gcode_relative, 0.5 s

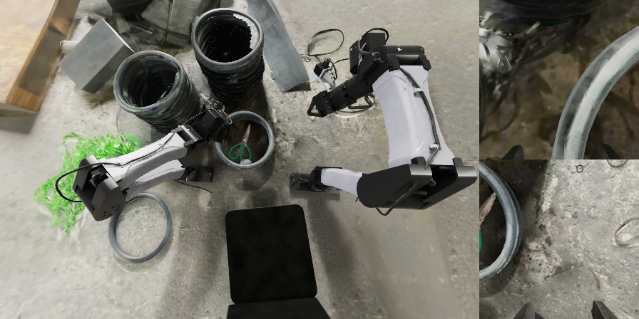R 231 -198 190, 9 29 -95, 50 -84 -21, 47. L 200 155 46, 55 -11 -83, -23 -97 -3, 59. Camera -72 14 717, 20 6 -98, 9 -100 -4

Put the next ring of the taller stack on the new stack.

T1 G91 G1 X0.0 Y0.0 Z0.0 A0.0 B0.0 C0.0 S47.8
T2 G91 G1 X1.1 Y0.6 Z42.4 A0.1 B0.3 C0.1 S60.1
